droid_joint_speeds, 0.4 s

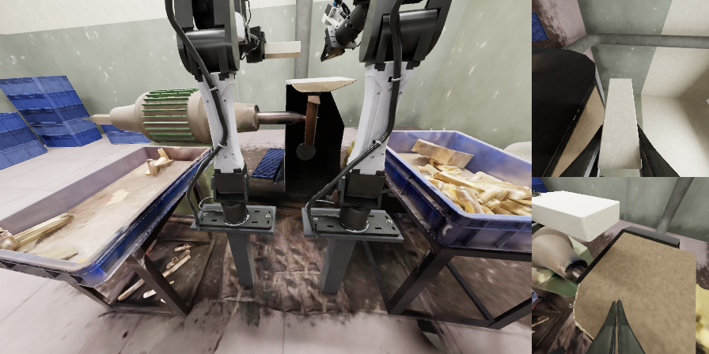R joints -7 96 112 -55 -31 -22, 443 -111 724, 72 45 -53, 52 -85 -1, 0. L joints 3 95 95 -8 25 -90, 517 109 763, 93 -36 -12, 13 0 99, 36. Camera -321 11 703, 83 13 -54, 11 -99 -6

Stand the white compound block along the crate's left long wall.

[0.00, 0.00, 0.00, 0.00, 0.00, 0.00, 1.00, 0.27, -0.28, -0.06, -0.42, 0.08, 0.02, 1.00]
